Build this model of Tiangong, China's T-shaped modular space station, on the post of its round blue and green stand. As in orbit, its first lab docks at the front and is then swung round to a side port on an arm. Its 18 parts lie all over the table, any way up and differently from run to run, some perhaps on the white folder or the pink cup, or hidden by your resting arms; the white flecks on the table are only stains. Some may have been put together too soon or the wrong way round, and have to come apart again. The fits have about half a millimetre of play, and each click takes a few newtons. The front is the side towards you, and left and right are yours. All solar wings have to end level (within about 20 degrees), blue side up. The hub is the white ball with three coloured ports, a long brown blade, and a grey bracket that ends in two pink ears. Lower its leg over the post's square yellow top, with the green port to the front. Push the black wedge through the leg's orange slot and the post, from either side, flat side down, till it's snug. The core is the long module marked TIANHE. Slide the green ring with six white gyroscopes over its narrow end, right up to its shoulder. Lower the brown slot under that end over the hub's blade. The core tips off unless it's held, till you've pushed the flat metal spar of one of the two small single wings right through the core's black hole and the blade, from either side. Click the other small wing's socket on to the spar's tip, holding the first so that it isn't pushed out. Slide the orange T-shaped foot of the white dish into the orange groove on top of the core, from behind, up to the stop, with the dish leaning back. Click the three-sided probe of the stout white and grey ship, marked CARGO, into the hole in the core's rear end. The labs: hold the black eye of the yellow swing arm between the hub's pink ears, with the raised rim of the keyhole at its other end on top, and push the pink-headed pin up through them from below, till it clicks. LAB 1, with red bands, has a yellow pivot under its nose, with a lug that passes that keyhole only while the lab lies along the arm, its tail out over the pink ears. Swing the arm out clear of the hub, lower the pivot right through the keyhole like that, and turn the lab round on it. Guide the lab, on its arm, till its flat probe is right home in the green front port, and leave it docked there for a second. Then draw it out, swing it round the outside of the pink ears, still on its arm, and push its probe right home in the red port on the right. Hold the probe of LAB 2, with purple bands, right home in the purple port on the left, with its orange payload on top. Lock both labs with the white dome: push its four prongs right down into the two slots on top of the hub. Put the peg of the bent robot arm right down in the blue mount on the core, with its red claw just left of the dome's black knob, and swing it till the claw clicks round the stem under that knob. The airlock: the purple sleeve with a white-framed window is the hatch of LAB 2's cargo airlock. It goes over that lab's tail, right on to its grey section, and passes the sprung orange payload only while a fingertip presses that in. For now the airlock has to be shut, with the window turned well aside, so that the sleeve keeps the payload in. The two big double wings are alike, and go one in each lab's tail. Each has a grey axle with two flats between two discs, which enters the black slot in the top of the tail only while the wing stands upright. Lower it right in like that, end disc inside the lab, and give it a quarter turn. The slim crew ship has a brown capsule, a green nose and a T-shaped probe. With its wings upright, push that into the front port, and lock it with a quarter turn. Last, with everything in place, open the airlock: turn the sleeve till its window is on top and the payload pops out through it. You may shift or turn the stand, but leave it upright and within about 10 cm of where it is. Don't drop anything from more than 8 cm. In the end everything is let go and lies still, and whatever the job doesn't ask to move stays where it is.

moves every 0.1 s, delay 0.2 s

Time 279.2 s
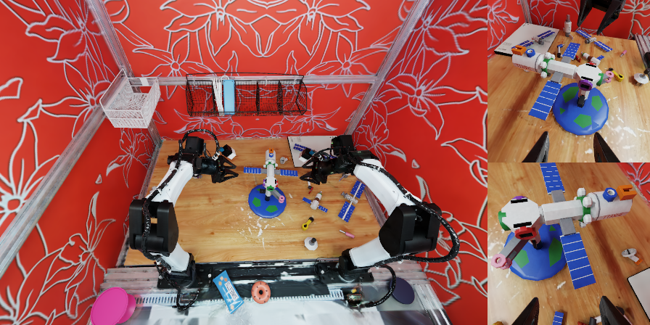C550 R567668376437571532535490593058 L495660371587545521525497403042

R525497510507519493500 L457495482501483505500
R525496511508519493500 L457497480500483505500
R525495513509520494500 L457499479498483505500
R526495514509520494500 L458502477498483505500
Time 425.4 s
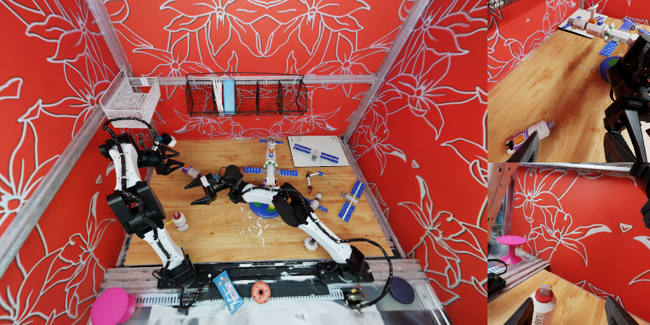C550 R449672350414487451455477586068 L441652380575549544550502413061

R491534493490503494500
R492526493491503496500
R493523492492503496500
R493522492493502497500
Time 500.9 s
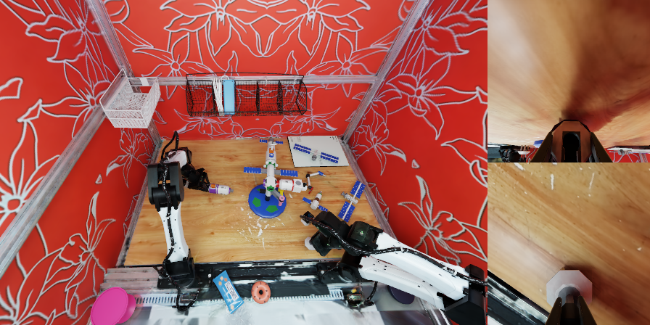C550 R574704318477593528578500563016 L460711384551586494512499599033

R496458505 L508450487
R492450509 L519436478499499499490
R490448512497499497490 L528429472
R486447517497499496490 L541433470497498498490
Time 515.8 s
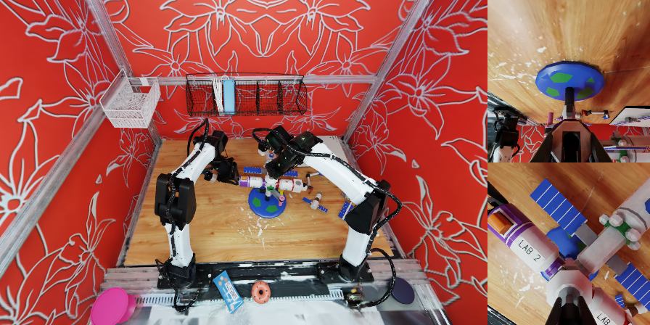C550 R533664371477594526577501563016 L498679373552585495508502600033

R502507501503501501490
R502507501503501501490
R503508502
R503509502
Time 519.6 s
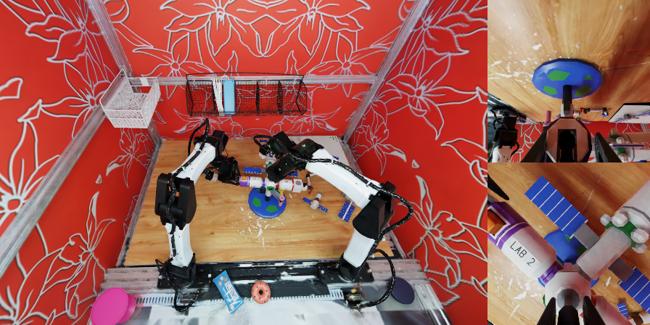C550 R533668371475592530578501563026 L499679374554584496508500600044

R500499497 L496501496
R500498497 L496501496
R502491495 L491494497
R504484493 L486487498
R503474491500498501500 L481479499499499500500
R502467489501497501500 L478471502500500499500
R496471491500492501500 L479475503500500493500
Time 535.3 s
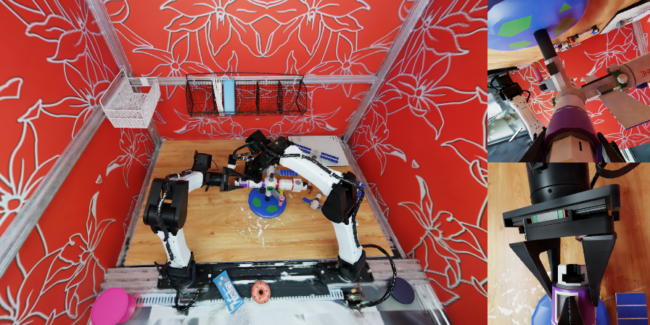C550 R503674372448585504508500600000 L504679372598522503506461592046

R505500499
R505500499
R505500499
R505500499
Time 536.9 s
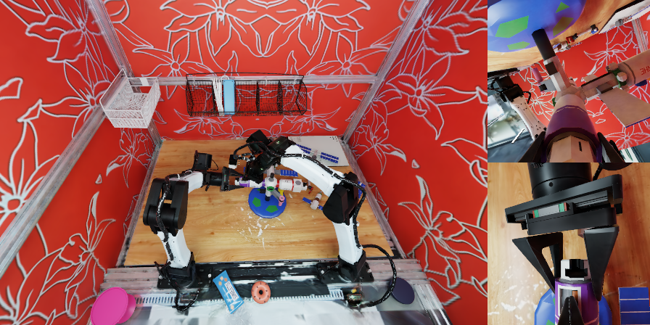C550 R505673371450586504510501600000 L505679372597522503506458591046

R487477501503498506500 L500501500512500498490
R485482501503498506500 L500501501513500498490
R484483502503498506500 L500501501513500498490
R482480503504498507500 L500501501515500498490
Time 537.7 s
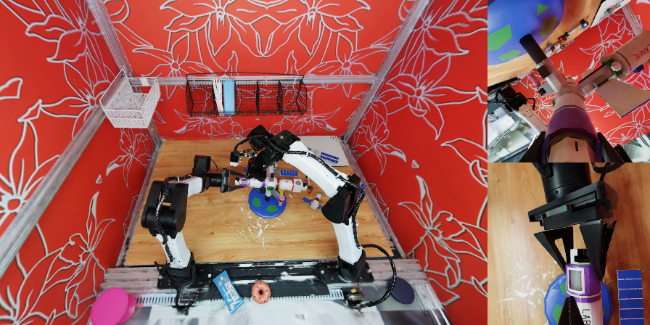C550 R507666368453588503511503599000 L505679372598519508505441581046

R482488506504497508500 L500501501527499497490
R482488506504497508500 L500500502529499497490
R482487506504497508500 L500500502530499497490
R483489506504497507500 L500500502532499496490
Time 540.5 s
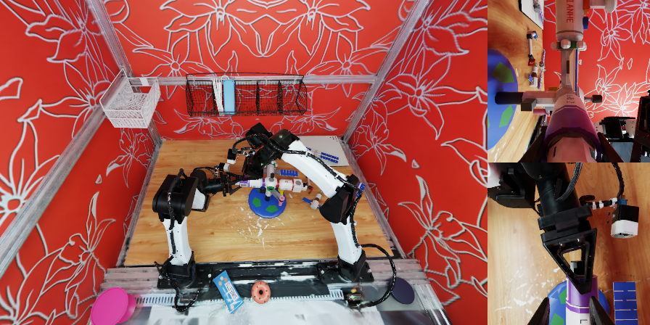C550 R504663369449586504510502600038 L505679372598497518497400503046

R552474506503507494500 L498500502493501500513
R543477505503506495500 L498499502494501500500
R544481505503506495500 L498498502495500500500
R545482506503506494500 L498498503495500500500
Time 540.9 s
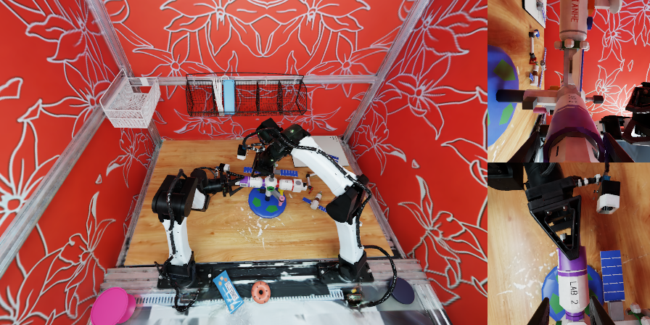C550 R515660371453588506516501599038 L505679372598498517497400506059

R551481507503506494500 L498498503496500500500
R545483506502505494500 L498498503
R545485506502506494500 L494500501
R546486506502505494500 L489500499
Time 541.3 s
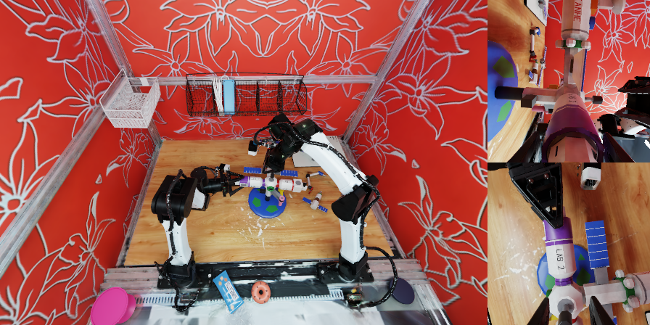C550 R527657374458590509522501598038 L505679372599499517497401510059

R551486507502506493500 L485500499
R543486505503505494500 L486500499
R544487506503505494500 L483501498
R545488506504505494500 L480502497501499501500
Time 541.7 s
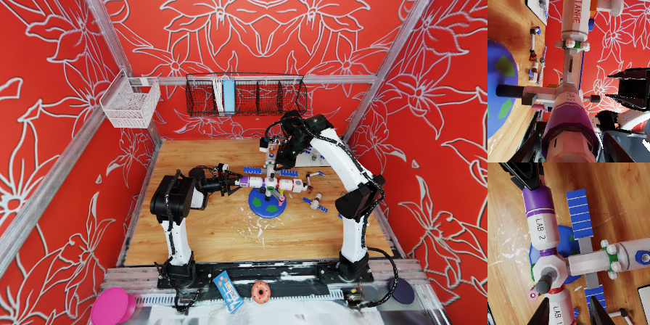C550 R539657378464593510528501596038 L502678373599499516497401511059

R550490507503506494500 L476502498
R543491506503505495500 L481503497
R543496505503505494500 L483502500501499501500
R543501506502504493500 L484502504500498502500
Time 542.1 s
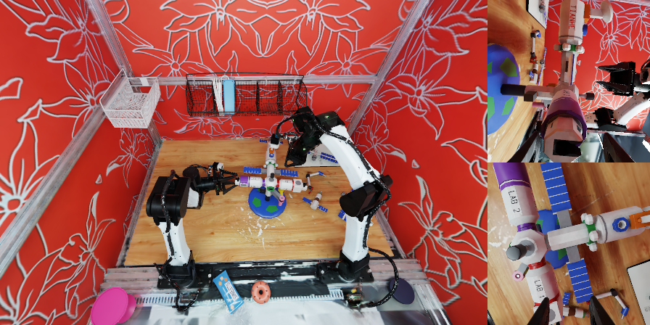C550 R550656382468594514534498594038 L496677373598499518497401510059

R547503508503505493500 L482499509501497502500
R539499509504505494500 L485497510502497502500
R540501510503505494500 L488496514503497502500
R539503513502504494500 L490496516502496503500
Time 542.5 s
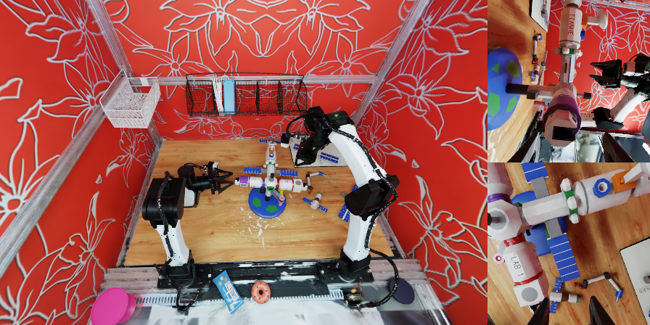C550 R562659384474596514539497592038 L492676375598500520498401510059

R543507514501505493500 L489494519503495503500
R537508512500505493500 L490495516502495503500
R537515513497505493500 L491496517502494503500
R536522514494504492500 L493497518501494504500
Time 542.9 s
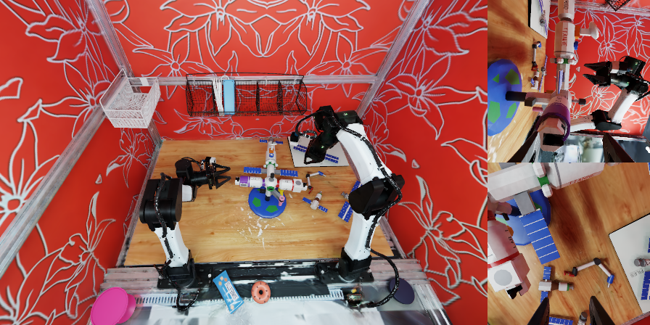C550 R573660388479596517543494590038 L489673379598501522499400508059

R540527517492505492500 L493494521502493505500
R535520513493504493500 L493495518503493505500
R535519511494504493500 L495495517503493506500
R534519510494504493500 L497496517502493507500
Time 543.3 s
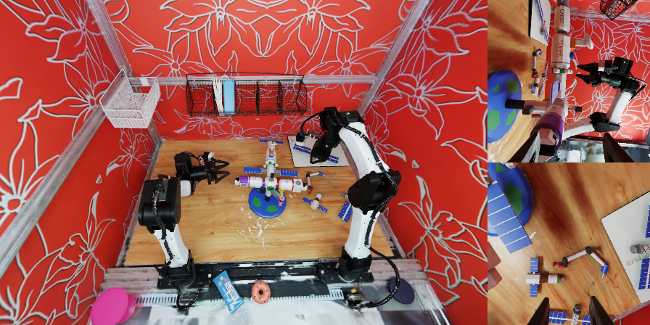C550 R582667393485598514548495588038 L488670384597504525502400507059

R538524512494505492500 L499493519503493508500
R533521509494504493500 L500495515503494507500
R533524509494504494500 L502495513503494508500
R532524512495504494500 L506495512503494510500
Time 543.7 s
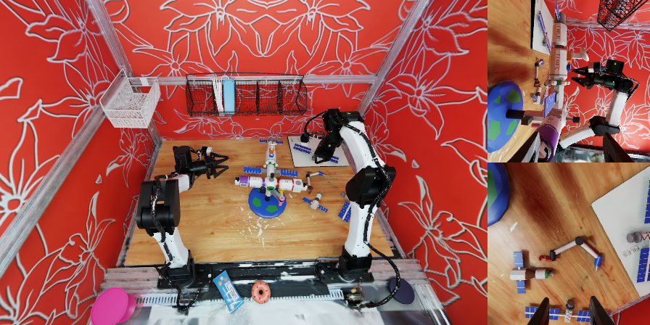C550 R590673398490599510551497586038 L487666389595508531507400506059

R534528515495504494500 L509491513504493512500
R530524512496504494500 L507491510505495510500
R529527512495504494500 L508491508505495512471
R527528513496504494500 L510493507504494514471
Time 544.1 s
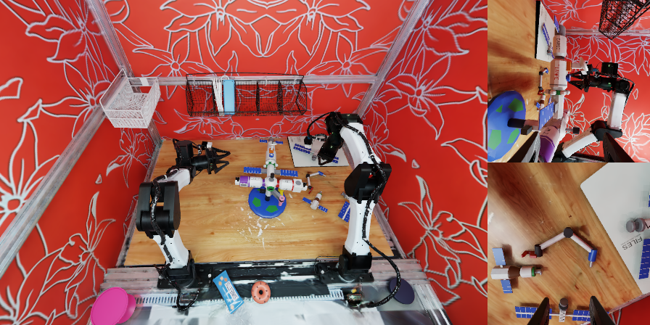C550 R598681402494600505555499584038 L489663393592515536514401504059

R529532516496504494500 L514491506504494516484
R525527510495504495500 L511493504504495513500
R523530509496503496500 L512491501505496515500
R520532508496503496500 L515492498505495518500
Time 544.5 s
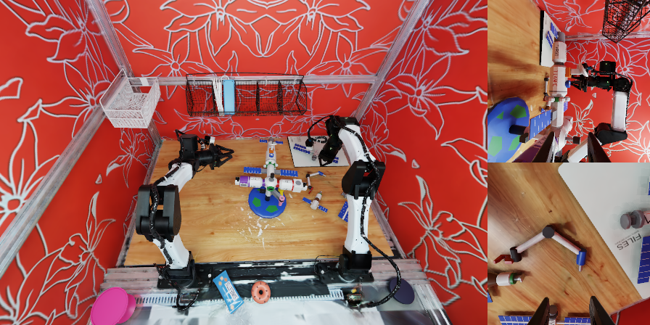C550 R604691408498600503558499582039 L493658395589524540525403502031

R517530507497503496500 L516492497505496518500
R515524503496502497500 L521487491507497521500
R512515500497502497500 L521486488508497524500
R511507497497502497500 L523487482508498527500
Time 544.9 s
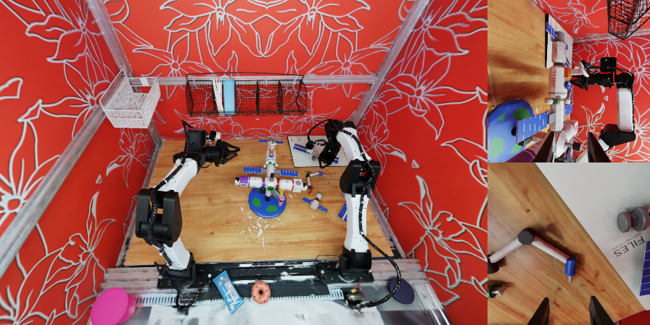C550 R607699411500600501559499580039 L499654394584535542539408500031

R510503497498502498500 L524488478509498529500
R510503495497501498500 L512496485506498523500
R509503495497501498500 L508499486506498522500
R508503496497501498500 L506501487505498522500
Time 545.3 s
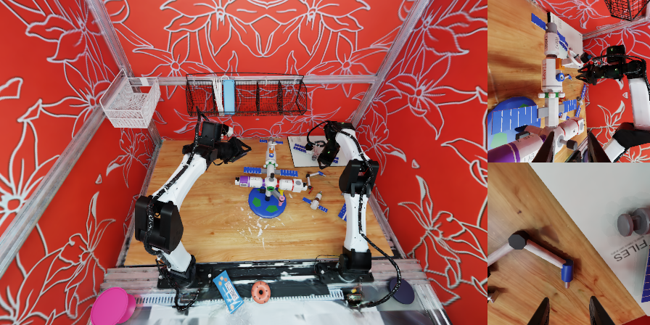C550 R608701412500600501560499580039 L510647387575549544558419493031

R506503496 L508499486505499521500
R502502496 L511496486506500518500
R500500497 L506500490505500516500
R500499498 L503504495504499514500
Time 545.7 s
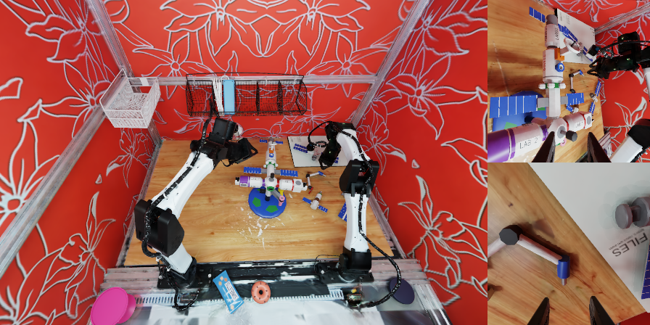C550 R610702411502600499561499580039 L515644381566560545571430490031

L502503497504499512500
L503503499503500510500
L504504500503500509500
L504505501503500509500
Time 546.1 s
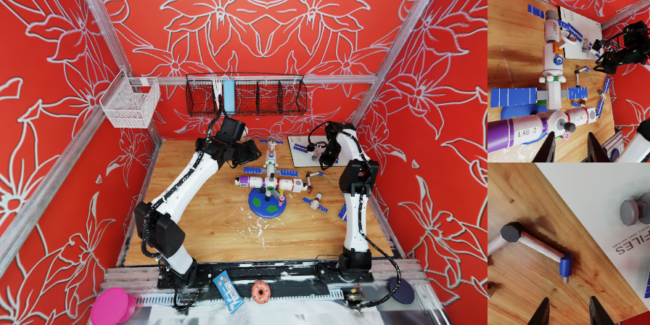C550 R610702411502600498561500580039 L517642377559566546578439487031

L505506502503501509500
L506507502502501508500
L504508505502500507500
L503510507501500506500
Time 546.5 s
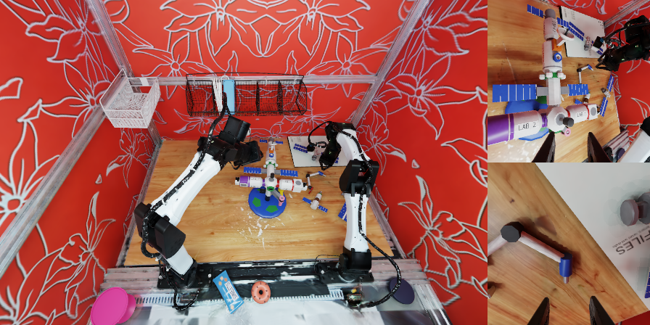C550 R610702411502600498561500580039 L518640374556568547581443486031

L502511508501500505500
L503510509501500504500
L503509509501501503500
L503509509501501503500
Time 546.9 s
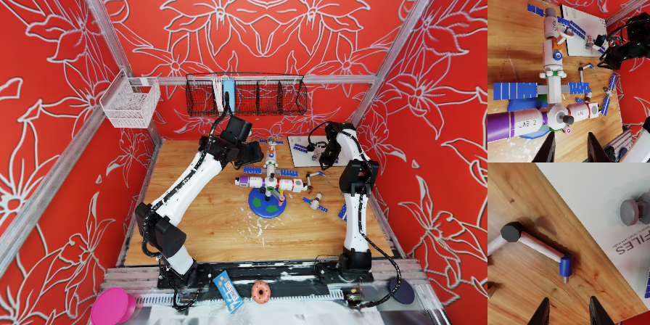C550 R610702411502600498561500580039 L519640374555569547582445486031

L503508507501501503500
L502504505
L501499503
L501496502
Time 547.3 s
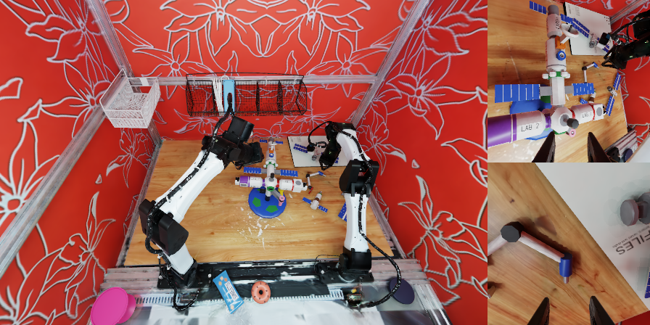C550 R610702411502600498561500580039 L519643375553571546584447486031

L502496501
L501498501
hold
hold
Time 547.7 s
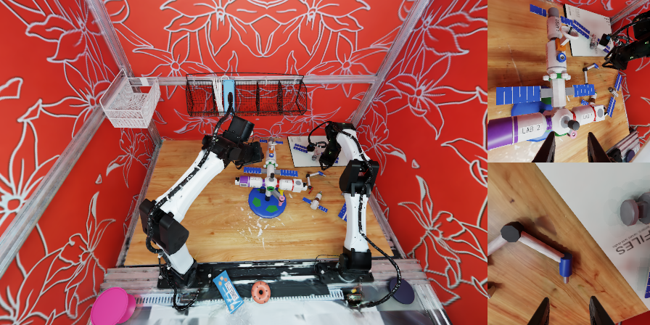C550 R610702411502600498561500580039 L519643376553571547584448485031

hold
hold
hold
hold
hold
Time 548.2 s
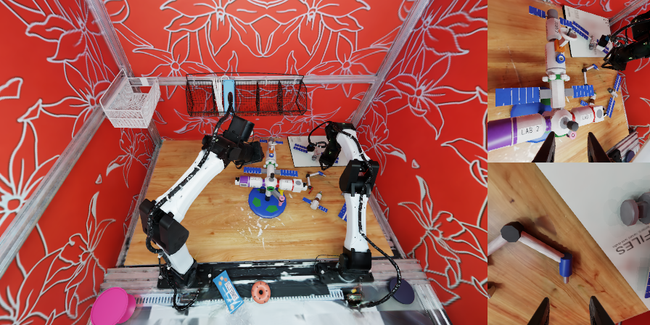C550 R610702411502600498561500580039 L519642376553570548584448484031

R499506500
R499512499500500501500
R499519497
R500518497
R500509501503500501500
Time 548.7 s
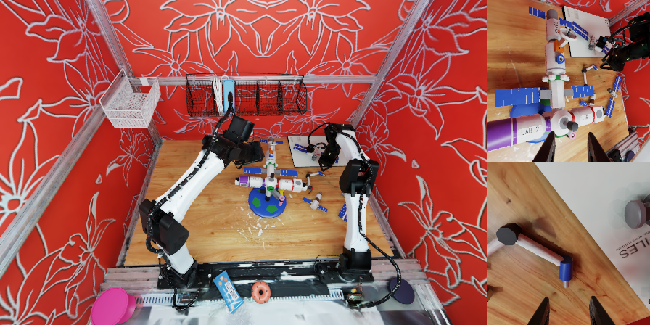C550 R610705410502600496561502580039 L519642376553570548584447484031

R500501505506500501500
R500496506506500501500
R499496504505500501500
R499493504505500501500
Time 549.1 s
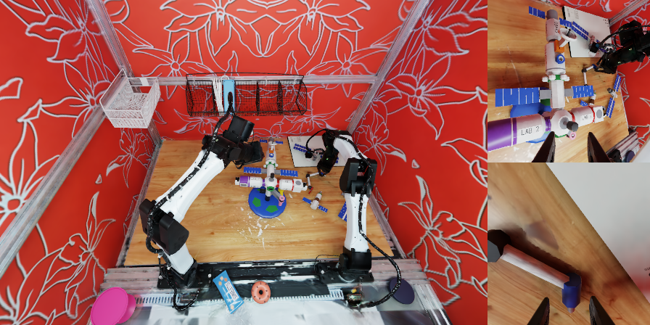C550 R610713409502600494561504579039 L519642376553570548584447484031

R499494502504500501500
R499494501504500501500
R499495501504500501500
R499495501503500501500
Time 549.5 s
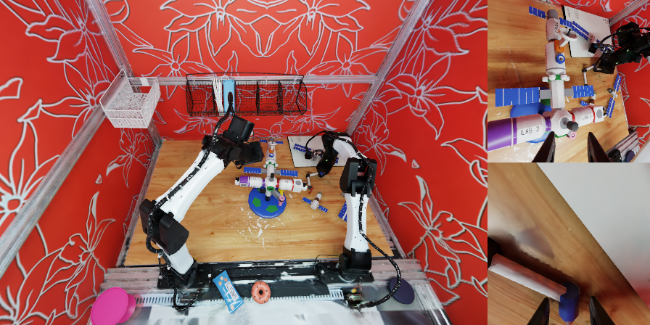C550 R610716409502600495561503579039 L519643376553570548584448484031

R499494501
R499494501
R499494501
R499494501
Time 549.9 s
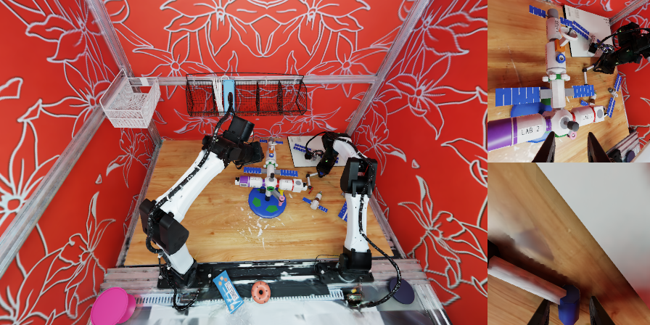C550 R610716409501600496561502579039 L519643376553570547584448484031

R499494501
R499494500
R499494499
R500494500
R500495500
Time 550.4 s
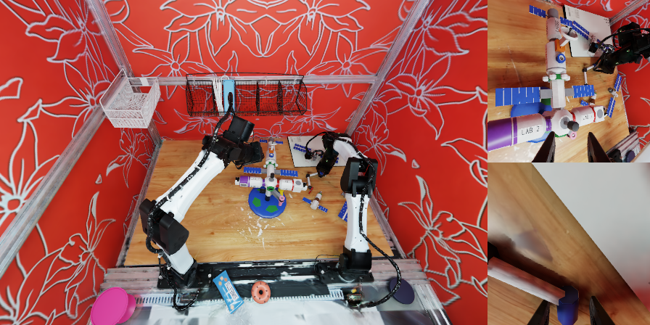C550 R610716409501600497561502579039 L519643376553570547584448484031

R500496500
hold
hold
hold
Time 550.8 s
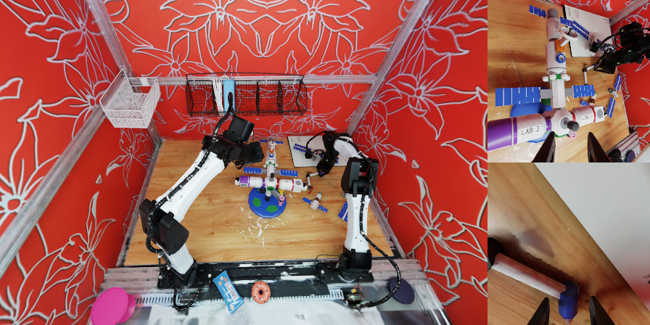C550 R610715410500600498561501579039 L519643376553570547584448484031

hold
R501502499
R501502499500500499500
R501502499
hold
R501499502
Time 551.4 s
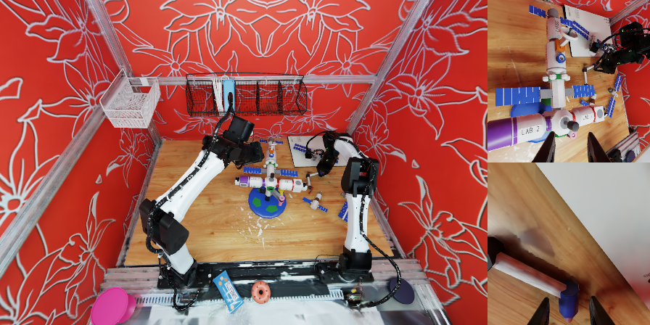C550 R610715409500600497561502579039 L519643376553570547584448484031

R501498503
R501498502
hold
hold
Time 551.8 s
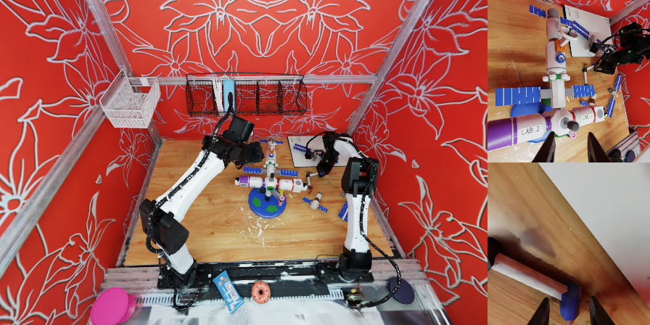C550 R610715409501600498561501579039 L519643376553570547584448484031

R501499501500500499462
R500499501500500499462
R500499501500500500483
R500499501500501500485
R500499501500501500485
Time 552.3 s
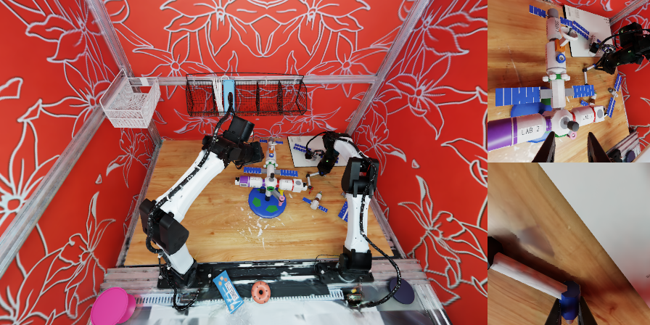C550 R610715409501600498561501579017 L519643376553570547584448484031

R499500500500500500485
hold
R500502498
R500502498
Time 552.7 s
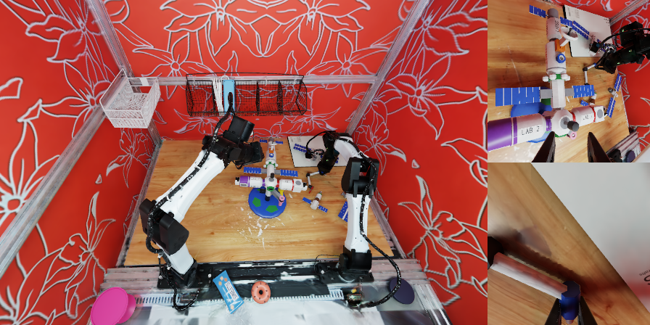C550 R611714410502600499561500579017 L519643376553570547584448484031

R500502498
R499502498
R500502498
R500502498
R500502498
R499502498
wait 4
R500492501 L515500503
R501485500 L530501505
R501484500 L530500506
R500471502502500503490 L535498508
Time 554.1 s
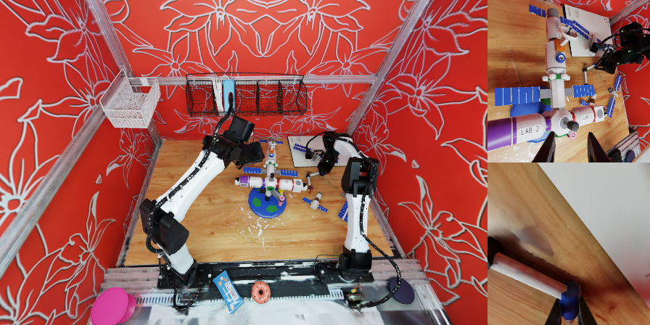C550 R611715409501600497561501579017 L521643376553571547584448485031

R500461503503500506490 L535494510502498498500
R500463503503500506490 L530490510503497498500
R497459501504499510490 L532494507502498498500
R493458497504498513490 L533496508
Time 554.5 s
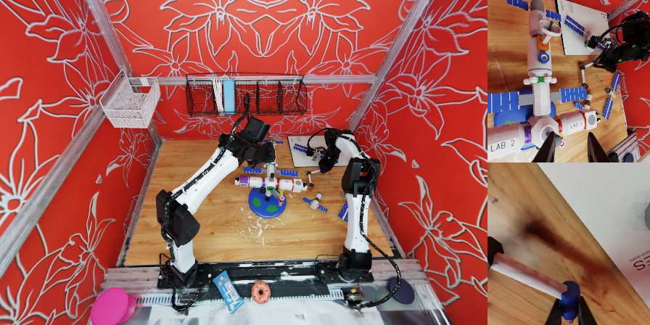C550 R611708410500600499561501579017 L532645378553572546584448484031

R491461497504497514490 L530495508501498498500
R486456498507496516490 L520496506
R481453497508496518490 L507497503
R480459497507496517490 L500495502
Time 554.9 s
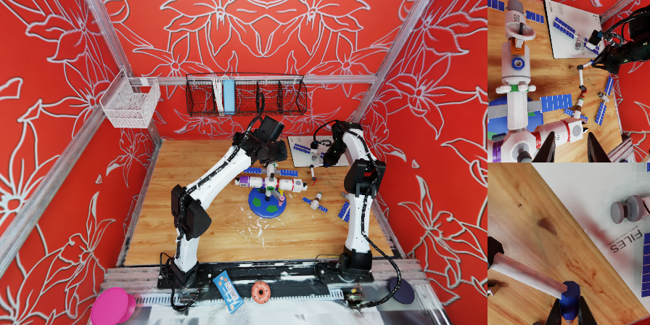C550 R611698411491600504561503579017 L542646380554570546583447483031

R476457498508495519490 L499494501
R472457497509494521490 L499495501
R474465496507495518490 L499495501
R469464495508495519490 L500496501
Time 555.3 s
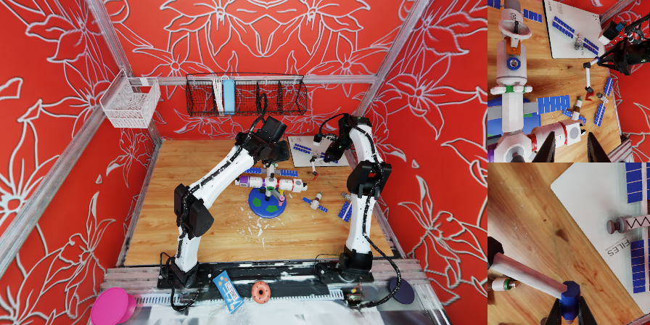C550 R606687410476597509558506581017 L543646380554570547583447484031

R464463495509494520490
R466469496508494518490 L500503500
R462471496508494520490 L500504500
R457474496509493521490 L501503500
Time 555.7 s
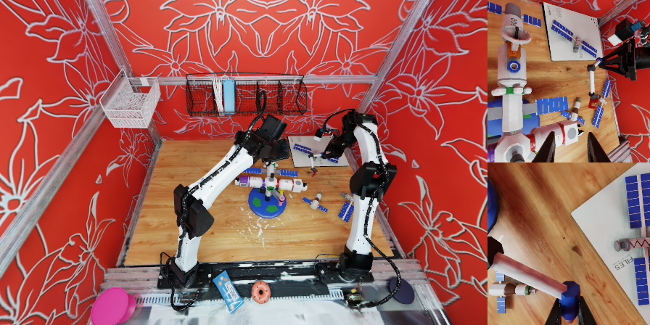C550 R600677408462591514554510584017 L543644380554569548583446484031

R458479496508493519490 L501502500
R454477498510493519490
R451476498511492520490
R454478498510493519490
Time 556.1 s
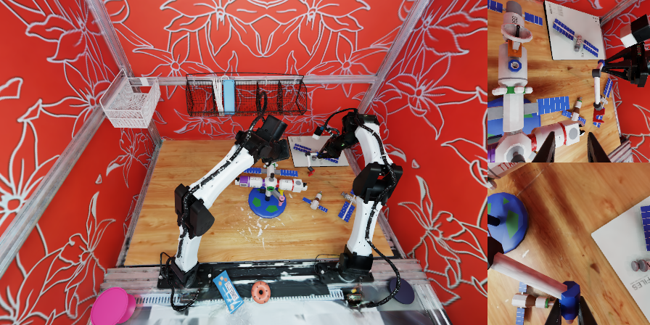C550 R591672404448584514548516586017 L543645380553570547583447485031

R452480497511493520490
R452482497510494520490
R453484496509494519490
R464484502509496516490
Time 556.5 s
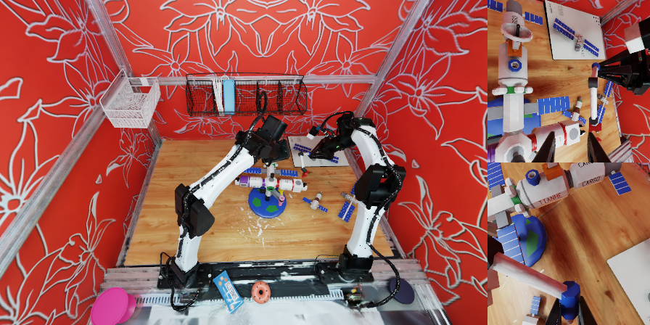C550 R579669400435575515540517590017 L543645380553570547583447485031

R469486503508496514490
R473488502507497513490
R473490500506497512490
R474490499505496512490
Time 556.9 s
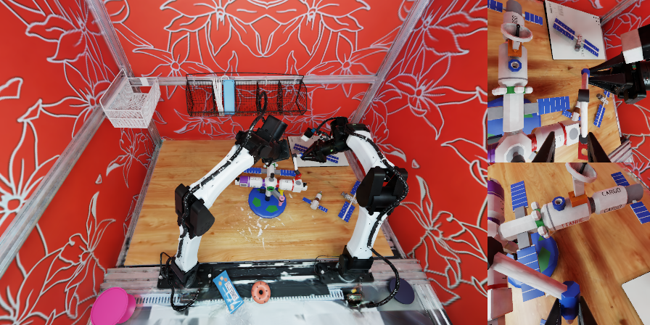C550 R570667397427567516535516592017 L543645380553570547583447485031

R477488501505497511490
R481488502504497510490
R482489501504497509490
R482489500504497509490
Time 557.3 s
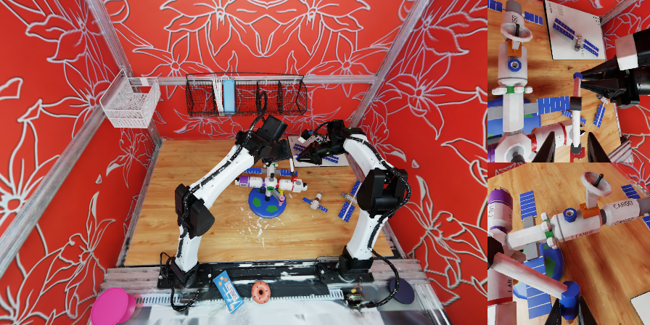C550 R564668396423562515532516593017 L543645380553570547583447485031

R482490499503497509490
R483490500503497508490
R486490501503498507490
R489491502503498507490
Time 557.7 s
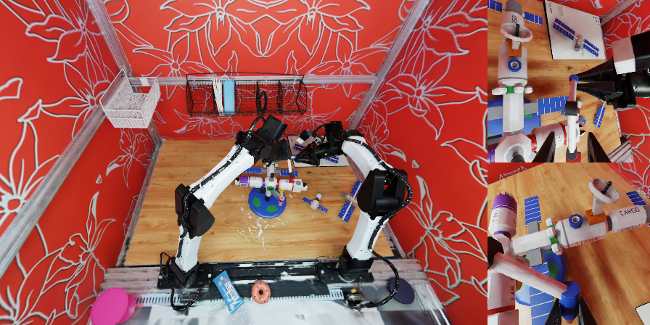C550 R562668395421560515530516594017 L543645380553570547583447485031

R490490502502498506490
R491490502502498506490
R491490502502498506490
R491490502502498506490
